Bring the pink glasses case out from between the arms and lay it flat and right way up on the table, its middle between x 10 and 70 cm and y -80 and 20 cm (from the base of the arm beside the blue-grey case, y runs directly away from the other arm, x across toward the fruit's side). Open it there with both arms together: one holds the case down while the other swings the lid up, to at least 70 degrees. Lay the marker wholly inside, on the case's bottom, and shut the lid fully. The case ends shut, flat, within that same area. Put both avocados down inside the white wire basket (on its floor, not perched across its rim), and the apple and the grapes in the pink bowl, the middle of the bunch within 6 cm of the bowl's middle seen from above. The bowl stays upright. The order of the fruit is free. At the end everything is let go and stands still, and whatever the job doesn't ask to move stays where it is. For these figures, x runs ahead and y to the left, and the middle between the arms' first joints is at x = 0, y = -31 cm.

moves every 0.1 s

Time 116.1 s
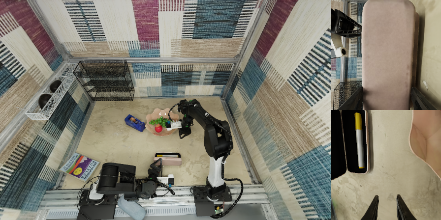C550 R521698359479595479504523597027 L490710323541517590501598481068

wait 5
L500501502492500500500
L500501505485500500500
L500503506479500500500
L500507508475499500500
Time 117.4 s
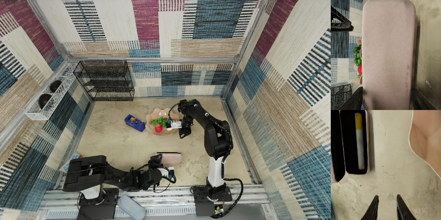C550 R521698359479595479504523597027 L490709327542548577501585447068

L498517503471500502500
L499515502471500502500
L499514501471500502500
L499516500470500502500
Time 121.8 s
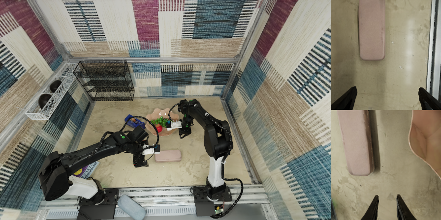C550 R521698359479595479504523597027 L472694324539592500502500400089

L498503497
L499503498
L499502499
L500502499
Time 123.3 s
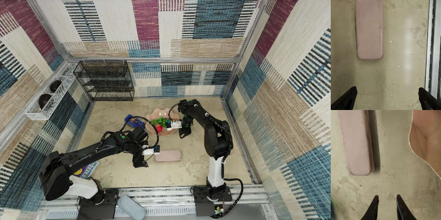C550 R521698359479595479504523597027 L471695324538592499500498400089

hold
hold
hold
hold
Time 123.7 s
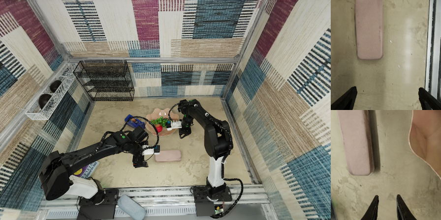C550 R521698359479595479504523597027 L471695324538593498500498400089

hold
hold
hold
hold
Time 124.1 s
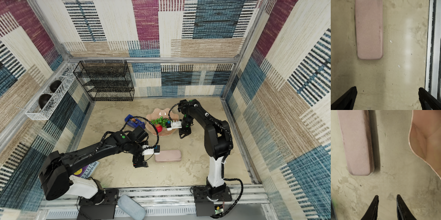C550 R521698359479595479504523597027 L471695324538593498500498400089

done
